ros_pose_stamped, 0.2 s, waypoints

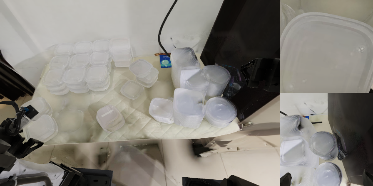R 278 -271 297, 82 2 -58, 2 -100 -2, 92. L 136 431 56, 33 -15 -93, -52 -85 -4, 89. Camera 1 14 568, 57 6 -82, 8 -100 -2
right_pose: {position: {x: 0.2781, y: -0.2711, z: 0.2974}, orientation: {x: -0.888, y: -0.003, z: -0.459, w: 0.012}}
right_gripper: {position: 0.0918}
left_pose: {position: {x: 0.1363, y: 0.4310, z: 0.0559}, orientation: {x: 0.945, y: -0.269, z: 0.184, w: 0.029}}
left_gripper: {position: 0.0886}

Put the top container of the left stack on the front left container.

right_pose: {position: {x: 0.2781, y: -0.2711, z: 0.2975}, orientation: {x: -0.888, y: -0.003, z: -0.459, w: 0.012}}
left_pose: {position: {x: 0.1361, y: 0.4326, z: 0.0559}, orientation: {x: 0.943, y: -0.274, z: 0.186, w: 0.026}}
left_gripper: {position: 0.0918}
